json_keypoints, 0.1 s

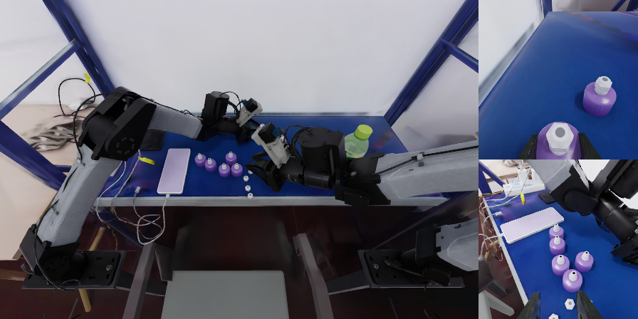R 222 -31 135, 48 78 -41, 85 -53 0, 32. L 436 -71 38, 15 -94 -32, -99 -15 -2, 32. Camera -83 4 550, 60 0 -80, 0 -100 -1
{"right": {"points": [163.6, -123.8, 183.7, 199.6, -16.9, 135.1, 243.7, -44.4, 135.0]}, "left": {"points": [418.4, 41.0, 76.8, 410.5, -75.2, 37.9, 462.1, -67.3, 38.9]}}

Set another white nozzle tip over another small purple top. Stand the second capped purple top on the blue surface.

{"right": {"points": [163.9, -123.9, 183.8, 199.4, -16.8, 135.2, 244.0, -44.5, 135.1]}, "left": {"points": [415.7, 35.4, 61.9, 408.9, -80.3, 22.8, 455.7, -73.5, 23.2]}}
